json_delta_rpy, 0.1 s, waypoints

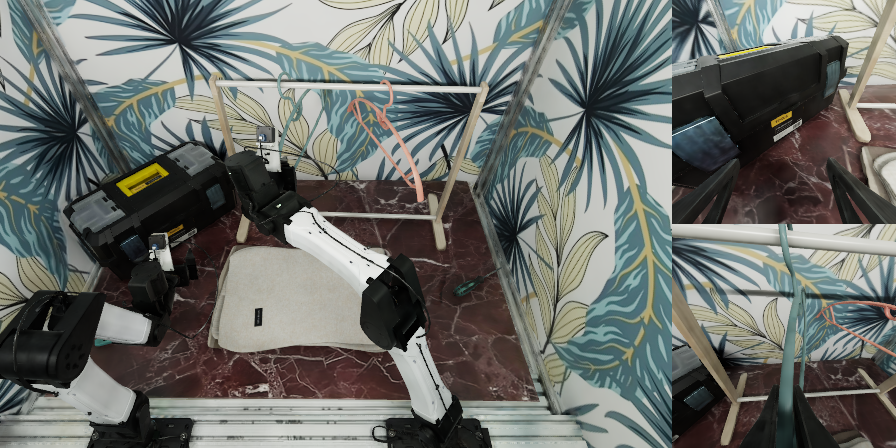R 491 29 329, 97 -12 -22, -11 -99 7, 12. L 392 325 102, 94 20 -26, 18 -98 -12, 89. Camera -144 -86 884, 63 -1 -77, 0 -100 1

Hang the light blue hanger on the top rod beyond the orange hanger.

{"right": {"position": {"x": -3.1, "y": -4.0, "z": 21.0}, "rotation": {"roll": 3.2, "pitch": -2.4, "yaw": 0.6}, "grip": 0.00}, "left": {"position": {"x": 0.0, "y": 0.0, "z": 0.1}}}
